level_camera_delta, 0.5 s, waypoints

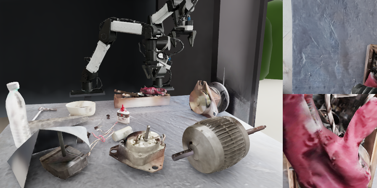R 52 227 1205, 1 100 -8, 23 -8 -97, 94. L 223 60 1244, 11 90 -43, -96 -1 -27, 94. Camera 369, 0 26 97, 100 0 0

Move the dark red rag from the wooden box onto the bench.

R501511501509476504500
